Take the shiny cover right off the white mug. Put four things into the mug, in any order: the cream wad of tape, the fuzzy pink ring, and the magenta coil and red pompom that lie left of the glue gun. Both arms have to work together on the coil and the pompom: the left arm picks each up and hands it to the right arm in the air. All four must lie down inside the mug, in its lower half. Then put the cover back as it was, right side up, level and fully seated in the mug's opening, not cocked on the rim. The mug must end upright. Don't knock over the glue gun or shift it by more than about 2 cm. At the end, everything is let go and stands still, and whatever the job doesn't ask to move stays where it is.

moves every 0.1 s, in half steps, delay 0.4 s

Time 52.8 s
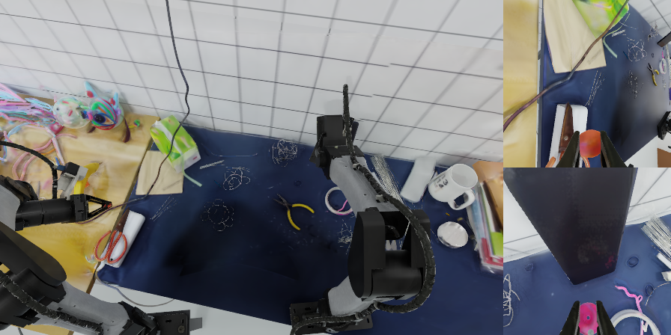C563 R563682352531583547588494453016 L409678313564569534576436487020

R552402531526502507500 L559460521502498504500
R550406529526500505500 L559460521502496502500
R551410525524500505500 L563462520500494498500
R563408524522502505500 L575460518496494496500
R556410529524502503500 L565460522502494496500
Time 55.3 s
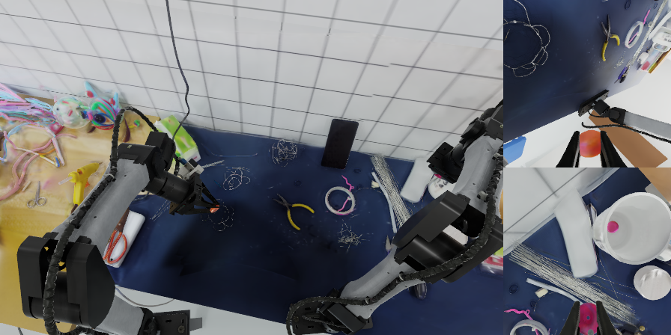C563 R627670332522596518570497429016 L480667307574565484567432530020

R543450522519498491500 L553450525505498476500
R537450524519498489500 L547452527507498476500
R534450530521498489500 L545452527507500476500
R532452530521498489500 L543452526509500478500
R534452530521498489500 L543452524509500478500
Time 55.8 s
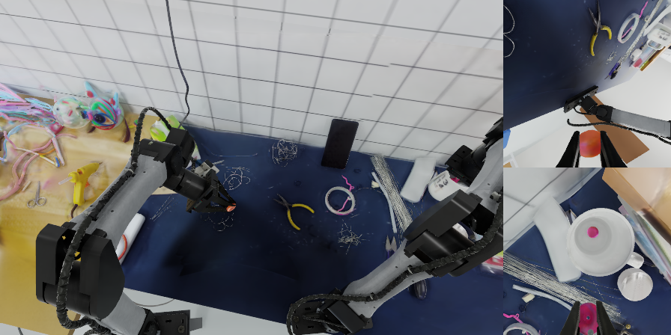C563 R635669328520597514568496427016 L489666307577561479564433538020

R536452528521500487500 L541452522509500478500
R532452530521500487500 L537454522511500479500
R526452532521498487500 L531454524513502479500
R522450535521498487500 L527454524513502479500
R522452535521498487500 L525456523513502479500
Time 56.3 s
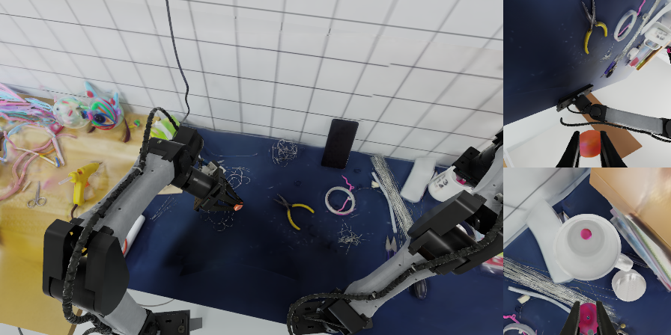C563 R638669327519597513567497426016 L494665307578558476562434542020

R522452535521498487500 L523456519513502481500
R522452535521498487500 L523456519513502481500
R518458531519498487500 L519462517513502483500
R515472523515498491500 L513472511509500486500
R509484515508498494500 L508484504504500492500
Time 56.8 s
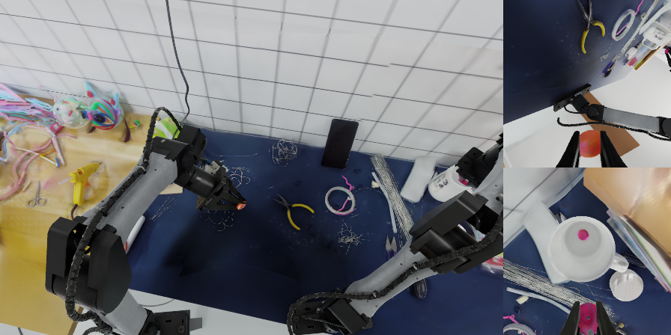C563 R639668327519597513567497426016 L495665308579557476561433543020

R506486508506498494500 L504490500
R504488504 L500494498
R502490500 L500496498
R498492498 L498496498
R494494496 L498496498
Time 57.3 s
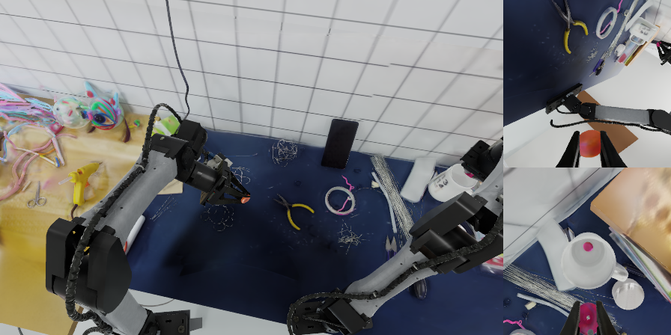C563 R641664331523595520568500426016 L498660310583552479556427539020

R494494494 L498496498
R496494494 L498496498
R498494498
R498496498
hold
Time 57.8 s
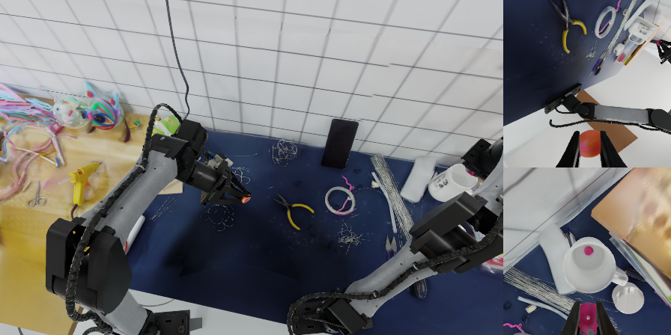C563 R642664331524595521568500427016 L498660310583551479556427539020

hold
L498504500
hold
hold
hold
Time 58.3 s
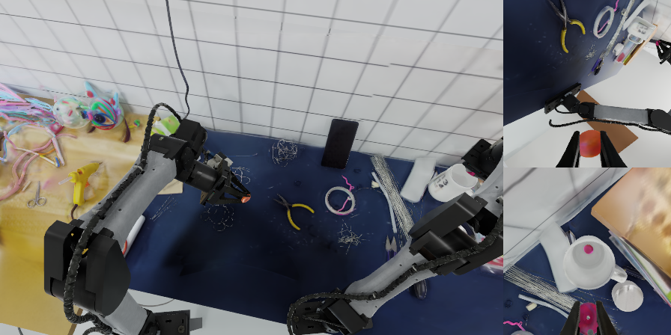C563 R642663331524595522568500427016 L498659310583551479555426539020

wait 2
R519518513 L528498500492502498500
R537536526 L558494499484504495500
R538538528 L560494501484502493500
R537556524496500504500 L572494506478502491500
R527564516494502508500 L576496510475500491500
R525560515494502508500 L585492515473502488500
R518562509491500510500 L595490512471504486500
R510568505489500511500 L595490512469502486500
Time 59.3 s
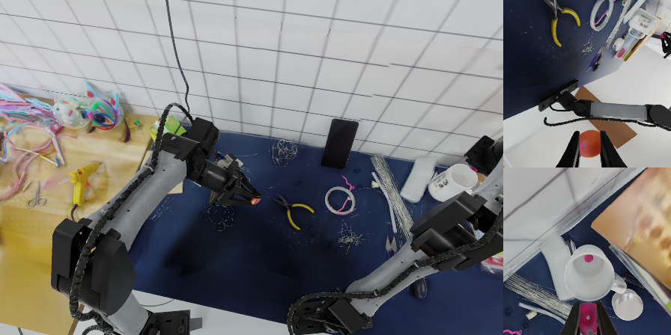C563 R645665334526594523568499427016 L506657308583550474556428541020

R502572498487500513500 L591490513469502486500
R500570496487502513500 L593488513469502488500
R500564496489502513500 L593486513469504488500
R500558496491500512500 L590488511471504488500
R500550496491500510500 L564494510475504491500
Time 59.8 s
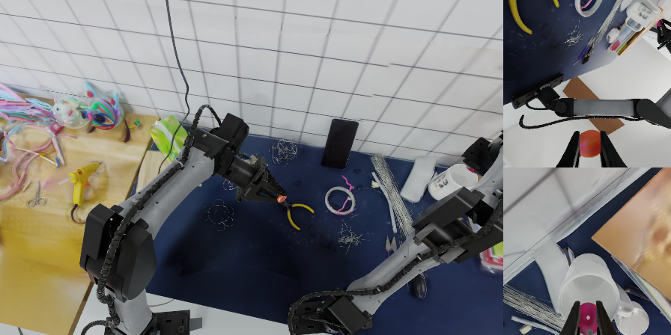C563 R648671337524595522568499427016 L521656309584542466554431548020

R500542494491500510500 L552498509476504493500
R500542496491502510500 L547500511478504493500
R500542496493502510500 L548500509480504493500
R498540494494502508500 L544504503482506493500
R498538494494500508500 L538504504484504493500
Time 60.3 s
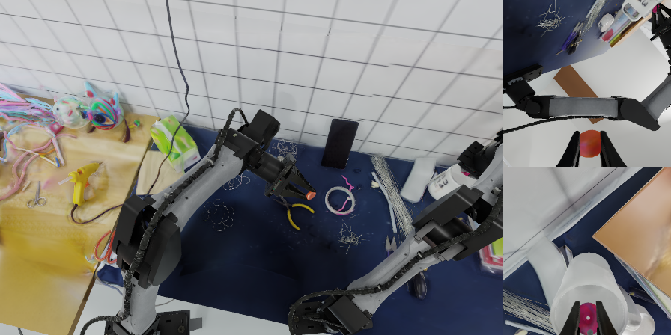C563 R648676337521596519568500427016 L536653310585533459552436556020

R498538492494500508500 L532504508486504495500
R498534494494500508500 L528506508488504495500
R498528496494500506500 L528506508488504495500
R498516498 L526510503488504495500
L524512503490504495500
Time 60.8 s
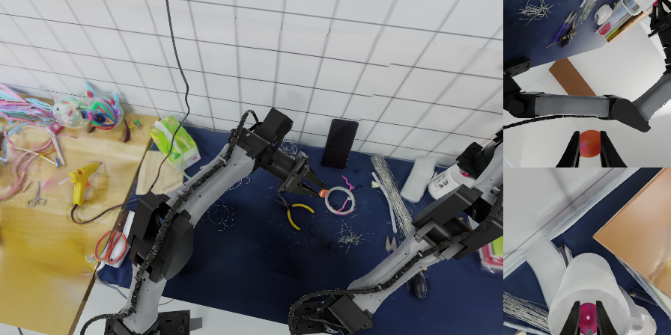C563 R649678337520596518568500427016 L544651310585527455551440561020

R500488502 L518512505492504496500
R502486502 L514512505494504496500
R500490502502500498514 L510512507494504496500
R500490502502500498513 L510512505494502496500
R500492502502500498508 L510514505494502498500
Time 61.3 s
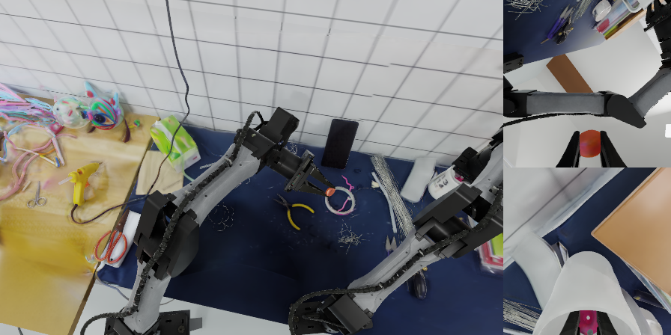C563 R648682336517597515568500426016 L547650310585525454551442563020

R500492502 L506514504
R500492500 L504514500
R500492502 L502506500
R500492502 L500496500
R500492500 L500494498
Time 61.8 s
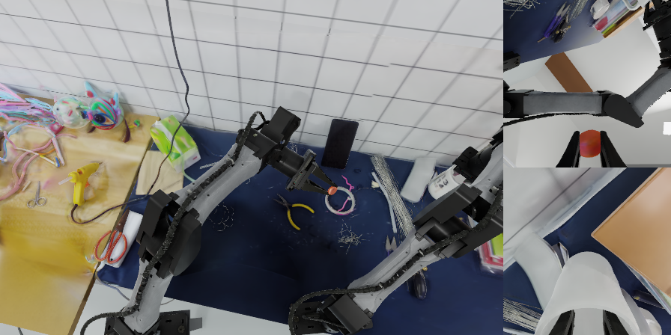C563 R648682336517597515568500426029 L548651311585523453551442563020

R500492500 L500494500
R500492502 L500494500
R500494500 L500496500
R500496500 L500496500
hold
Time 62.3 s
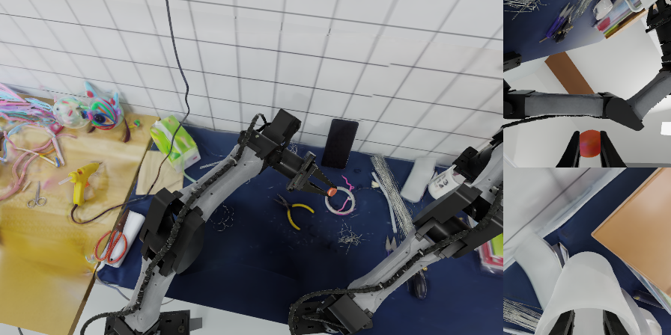C563 R648682336517597515568500426029 L548653311585522452551443564020

hold
hold
hold
hold
R500466500504500496500
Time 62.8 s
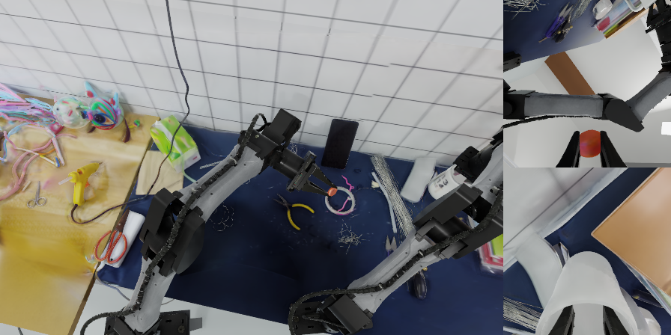C563 R648681336518597516568500426029 L548652311585522452551443564020

R498432500509500490500
R486398493516498495500
R477374485520496501500
R451396473525490513500
R432436460527486524500
R430480460518486527500
R433490478521484523500
R432494494525482517500
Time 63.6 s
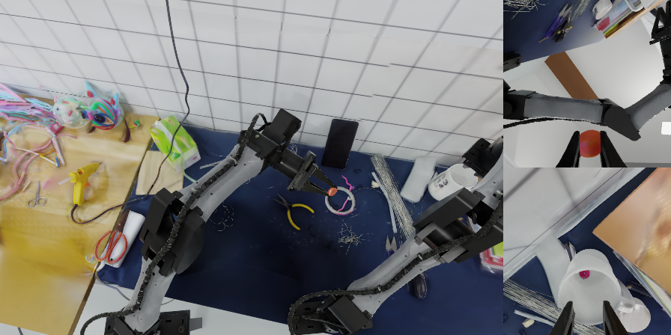C563 R647667336521595524568503427029 L548652311585522452551443564020

R418496489527480520500
R418482489529482514500
R424472494530482508500
R422474496530480506500
R448484503522484505500
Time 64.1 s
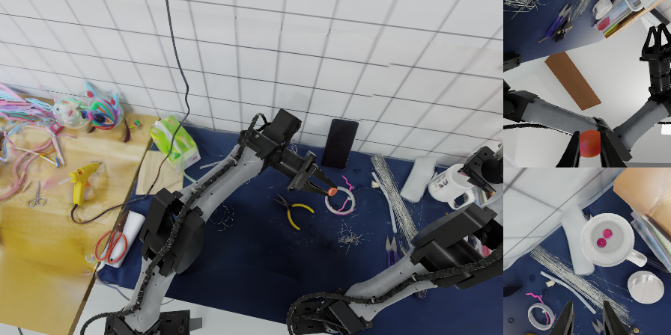C563 R632661327505594535571521433029 L548652311585522452551443564020

R446488503520484507506
R440492501520484507506
R418494491522480509500
R440488497518484507500
R442482499522484505500
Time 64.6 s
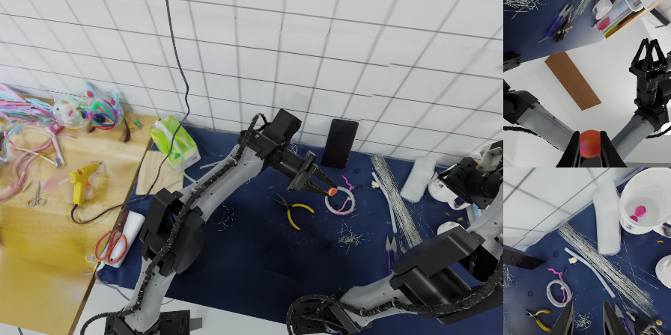C563 R616656322497587549576534444032 L548652311585522452551443564020

R436488496522484509500
R415496487523480513500
R438492494519484511500
R438488496521484511506
R432490494523484513506
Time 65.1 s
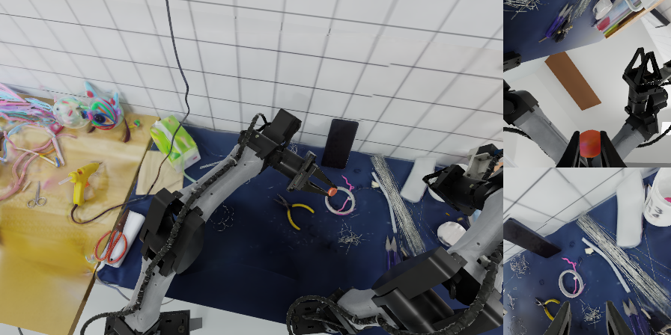C563 R604654319491582556578541453034 L548652311585522452551443564020

R415494485525482517500
R436488492521484513500
R438484494523484513500
R430488492523482515500
R413492485525482517500
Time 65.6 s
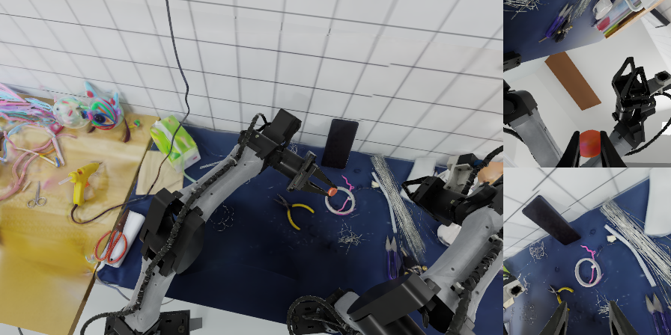C563 R588653314481574564579551465040 L548652311585522452551443564020

R434488492519484515500
R434484492521484513500
R426486490521482515500
R413490483521482517500
R430486490519484515500
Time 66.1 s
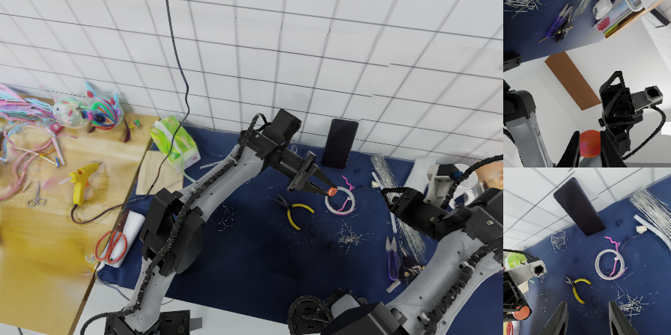C563 R575651310473564572579557478040 L548652311585522452551443564020

R440486493517484515500
R448492495513486519500
R448496493511486517500
R454492493509488515500
R460492496509490515500
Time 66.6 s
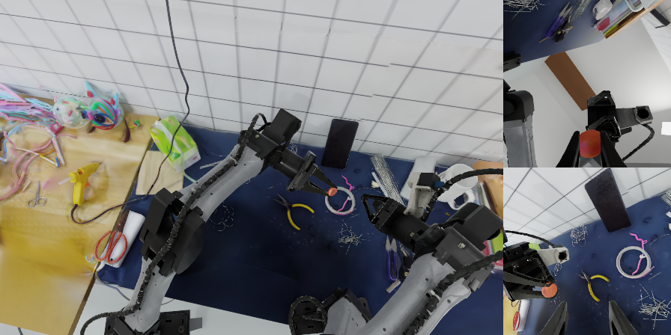C563 R564648306467554577579561491040 L548652311585522452551443564020

R468494496505492516500
R472496498505492516500
R474494499503492516500
R472496498503492516500
R472496498503492514500
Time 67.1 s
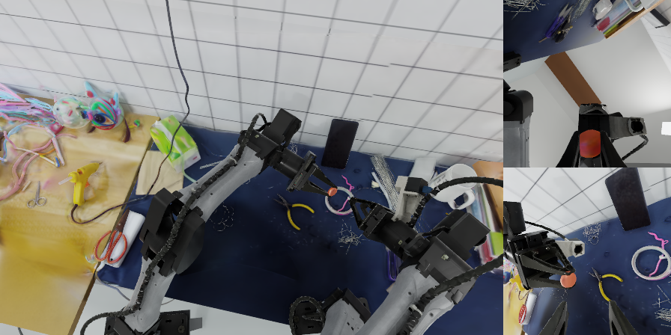C563 R557648305462549578578562499040 L548652311585522452551443564020

R478498499503494514500
R486498501501496514500
R492496504501496512500
R494496506499496512500
R496498506499496512500
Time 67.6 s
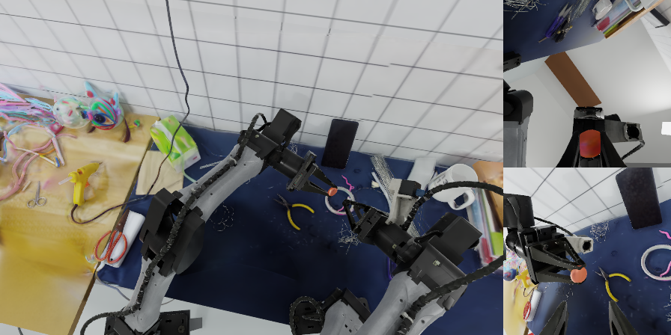C563 R553647303458546579577564504040 L548652311585522452551443564020

R496498506499496512500
R496498504499498510500
R496498502500498506500
R496498500
R498498500
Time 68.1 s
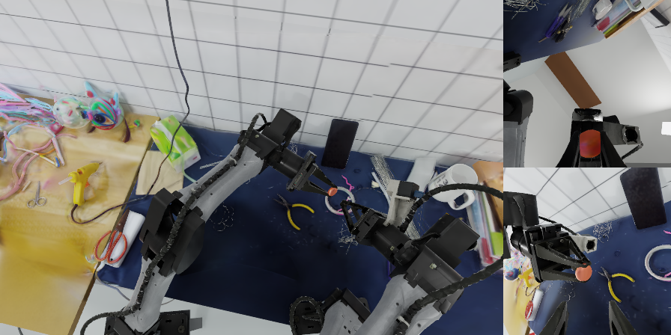C563 R552647303457544579576565505040 L548652311585522452551443564020

hold
hold
hold
hold
R491506516
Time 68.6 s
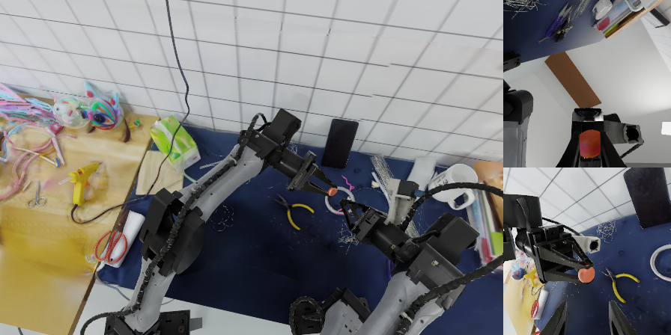C563 R551646304455543578573568505040 L548652311585522452551443564020

R482512531
R488514531
R502516534500510496500
R512510537502512494500
R508514535502512492500
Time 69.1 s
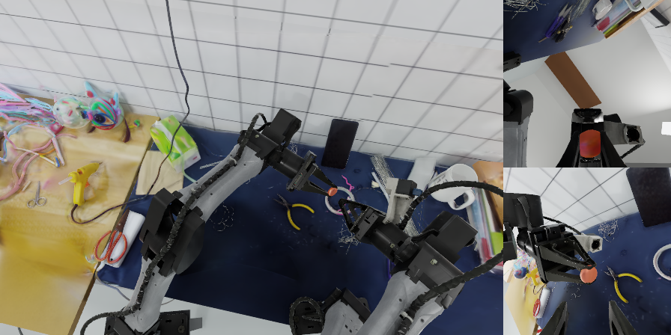C563 R549647304452542577572569507040 L548652311585522452551443564020

R510510531502512492500
R514508527502512492500
R514506527504512492500
R513508525504510492500
R511508521504510492500
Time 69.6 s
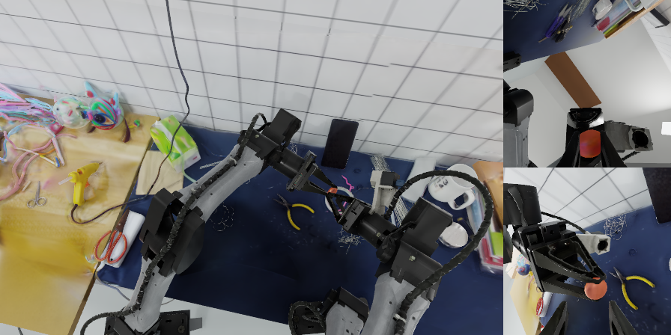C563 R545650309449543575570571507040 L548652311585522452551443564020

R515506521504510492500
R515504519504508492500
R515504517504508492500
R515502513505508490500
R516500509505508490500
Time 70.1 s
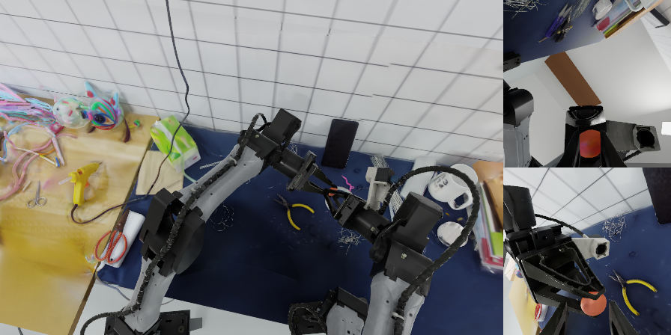C563 R544651312450543575570571506040 L548652311585522452551443564020

R516502507504508492500
R514502507504506492500
R514502507504506492500
R516504507502506494473
R514502507504506492473
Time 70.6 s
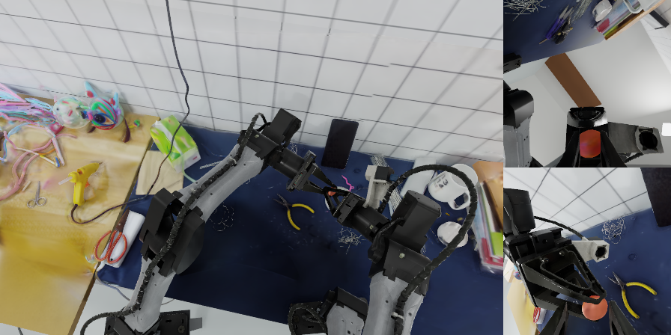C563 R544651313451543576571570506040 L548652312585523453551443564020

R512504505502506494484
R504502504504502494500
R504502504
R504502504
R504502502
